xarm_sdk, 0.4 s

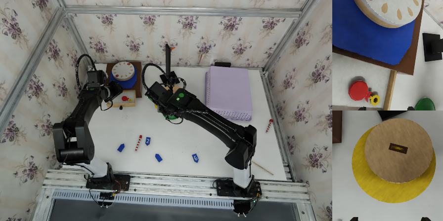R 310 29 241, 61 3 -80, 2 -100 -2, 55. L 431 296 156, 65 -28 -71, 28 -78 56, 35. Camera -140 16 950, 50 3 -86, 5 -100 -1
right.set_servo_cartesian([310.2, 28.7, 241.1, -178.2, -37.3, 0.1])
right.set_gripper_position(525)
left.set_servo_cartesian([430.8, 296.3, 156.2, 141.4, -25.2, 38.8])
left.set_gripper_position(330)

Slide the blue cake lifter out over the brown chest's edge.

right.set_servo_cartesian([307.6, 22.1, 240.0, -181.2, -37.5, 1.3])
right.set_gripper_position(528)
left.set_servo_cartesian([446.1, 392.8, 153.3, 139.4, -5.8, 47.1])
left.set_gripper_position(324)
